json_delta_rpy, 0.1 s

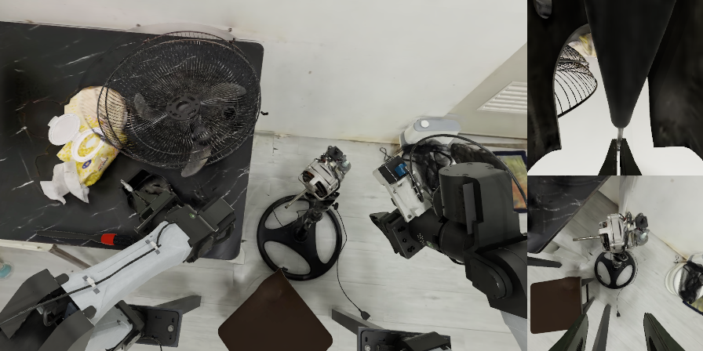R 263 -184 264, 39 32 -86, 64 -77 1, 50. L 271 306 156, 54 81 -23, -81 57 11, 4. Camera 134 23 820, 30 3 -95, 9 -100 0

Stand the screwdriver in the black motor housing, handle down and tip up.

{"left": {"grip": 0.01}}
